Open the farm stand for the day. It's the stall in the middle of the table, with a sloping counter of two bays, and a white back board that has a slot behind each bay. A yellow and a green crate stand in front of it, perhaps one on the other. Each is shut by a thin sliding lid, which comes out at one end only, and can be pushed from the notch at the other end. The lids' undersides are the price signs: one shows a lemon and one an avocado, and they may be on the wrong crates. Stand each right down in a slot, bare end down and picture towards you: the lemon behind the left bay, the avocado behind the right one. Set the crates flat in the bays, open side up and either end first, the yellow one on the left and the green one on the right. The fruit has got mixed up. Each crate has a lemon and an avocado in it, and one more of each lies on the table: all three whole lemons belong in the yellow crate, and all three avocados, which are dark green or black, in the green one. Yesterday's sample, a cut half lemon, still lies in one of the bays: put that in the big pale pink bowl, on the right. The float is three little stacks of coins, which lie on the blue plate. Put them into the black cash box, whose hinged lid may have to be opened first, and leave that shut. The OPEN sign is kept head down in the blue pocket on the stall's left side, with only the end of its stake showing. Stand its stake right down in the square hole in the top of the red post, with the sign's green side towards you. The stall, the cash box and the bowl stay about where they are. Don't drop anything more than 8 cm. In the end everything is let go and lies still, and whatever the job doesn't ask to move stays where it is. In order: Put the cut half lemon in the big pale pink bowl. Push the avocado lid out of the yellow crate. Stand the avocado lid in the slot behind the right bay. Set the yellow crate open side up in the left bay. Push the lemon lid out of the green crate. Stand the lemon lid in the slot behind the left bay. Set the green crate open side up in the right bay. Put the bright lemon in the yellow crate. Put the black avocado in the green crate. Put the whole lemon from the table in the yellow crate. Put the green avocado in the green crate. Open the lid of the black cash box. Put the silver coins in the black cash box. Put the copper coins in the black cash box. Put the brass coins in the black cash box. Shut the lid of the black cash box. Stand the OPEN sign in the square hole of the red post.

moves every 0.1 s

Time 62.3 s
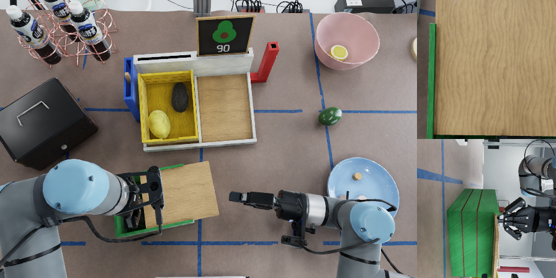C571 R514674270401500515500400500030 L458677266508600502520500402001

L553501511503500487500
L544501509502500489500
L536500508502500491500
L524500505501500494500
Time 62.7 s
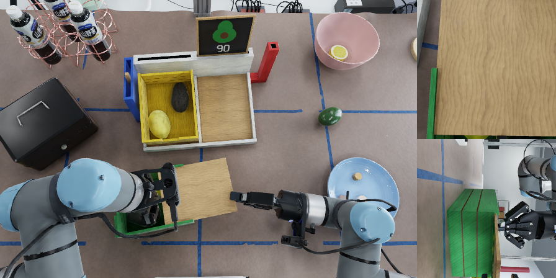C571 R514674270401500515500400500030 L469677268518598504520500402001

L515500503501500496500
R500499500500500500470 L500500500500500499540
R500499500500500500470 L487500498500500502540
R500499500500500500470 L467500494499500507540
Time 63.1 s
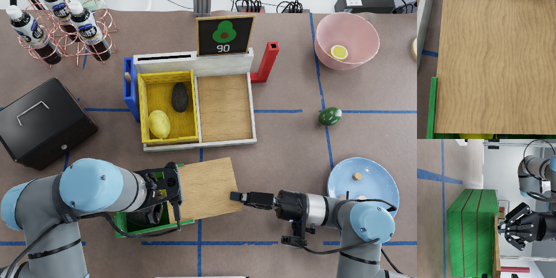C571 R514674270401500515500400500025 L470677268519598504520500402005

L450500490498500511540
R500500500500500500479 L438500488497500514540
R501500500500500500494 L431499487497500515532
R507500501500500500495 L437498489497499514517
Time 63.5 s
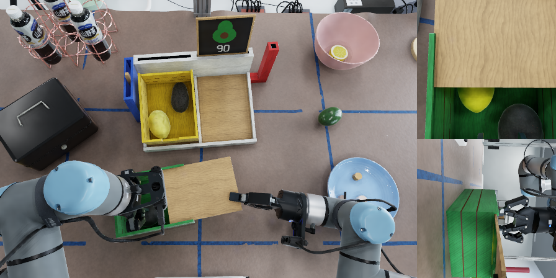C571 R514674270401500515500400500005 L457677265509600502520500402043

R513500503500500500495 L446498490498499512516
R525500506 L463498493498500508511
R536500508 L477498496499500505500
R544499510 L487499499
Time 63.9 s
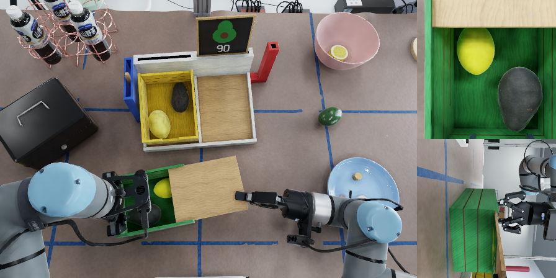C571 R519674271401500515500400500005 L447677263501600500520500402056

R549499511 L494499500
R544499509 L497499501
R538499508 L498499501
R526499506
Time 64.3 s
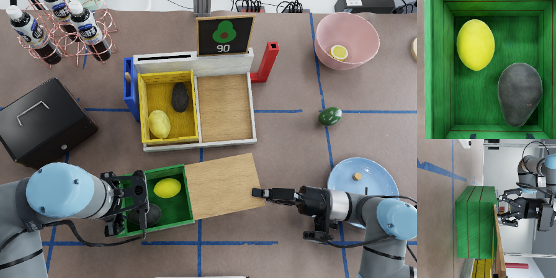C571 R529674273401500515500400500005 L446677263500600500520500402056

R516499504
R509499502
R505499502
R502500501
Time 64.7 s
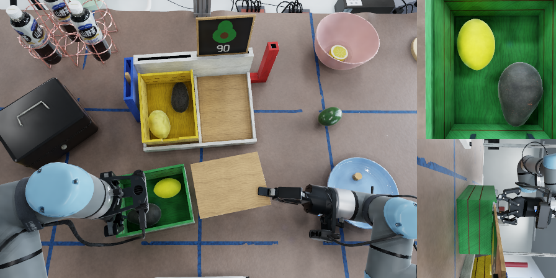C571 R533674273401500515500400500005 L446677263500600500520500402056

hold
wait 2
L502490501500497500500
L503480501500495499500
L506460504501483497474
